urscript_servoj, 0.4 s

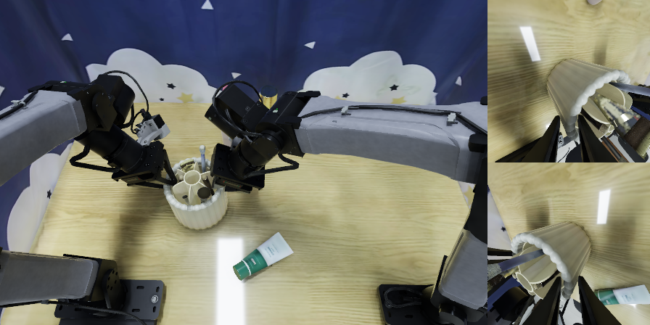R joints 58 109 85 -40 -12 63, 207 99 113, 3 46 -89, -3 -89 -46, 27. L joints -6 79 54 -63 27 -2, 212 215 113, -3 -45 -89, -6 -89 45, 27. Camera -70 41 636, 53 2 -85, 2 -100 -1
servoj([1.0165, 1.9098, 1.4855, -0.7068, -0.2155, 1.0968]) # right
rq_move(181) # right
servoj([-0.1053, 1.3781, 0.9352, -1.1026, 0.4795, -0.0350]) # left
rq_move(179) # left

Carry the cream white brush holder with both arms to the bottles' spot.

servoj([0.8925, 1.7376, 1.4737, -0.9143, -0.2821, 0.9278]) # right
rq_move(232) # right
servoj([-0.3449, 1.3699, 1.1300, -1.1583, 0.4646, -0.3576]) # left
rq_move(232) # left
